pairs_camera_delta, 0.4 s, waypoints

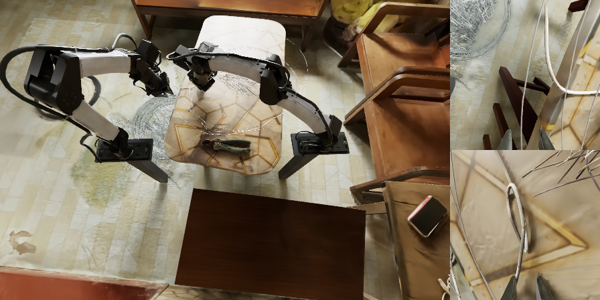R -108 -291 910, -11 0 99, 74 67 8, 16. L -244 -244 885, 33 20 92, 90 -36 -24, 23. Camera 785, 0 -34 -94

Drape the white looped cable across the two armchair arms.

R: position x=-1 y=-7 z=+5 rotation rx=+0.0 ry=-0.8 rz=-0.2 grip=-1 | L: position x=-1 y=+1 z=+5 rotation rx=+0.1 ry=-0.9 rz=-0.1 grip=-1
